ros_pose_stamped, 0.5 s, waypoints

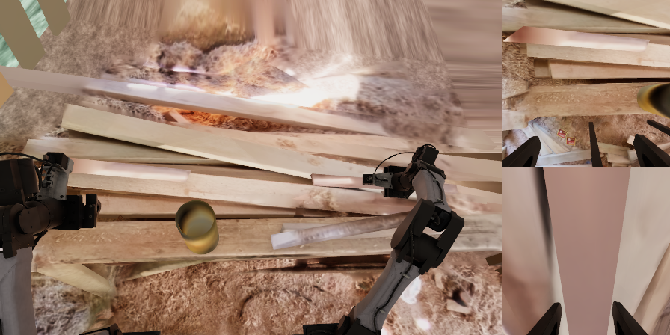R 465 -531 16, 36 3 -93, 93 -9 36, 51. L 279 341 315, 49 -1 -87, -2 -100 0, 92. Camera 8 5 979, 48 -7 -88, -4 -100 6
right_pose: {position: {x: 0.4646, y: -0.5315, z: 0.0159}, orientation: {x: 0.724, y: 0.665, z: 0.146, w: 0.111}}
right_gripper: {position: 0.0509}
left_pose: {position: {x: 0.2789, y: 0.3408, z: 0.3147}, orientation: {x: 0.968, y: -0.010, z: 0.252, w: 0.003}}
left_gripper: {position: 0.0920}

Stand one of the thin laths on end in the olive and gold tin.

right_pose: {position: {x: 0.4641, y: -0.5311, z: 0.0220}, orientation: {x: 0.721, y: 0.668, z: 0.149, w: 0.108}}
right_gripper: {position: 0.0000}
left_pose: {position: {x: 0.2788, y: 0.3407, z: 0.3149}, orientation: {x: 0.967, y: -0.010, z: 0.253, w: 0.003}}
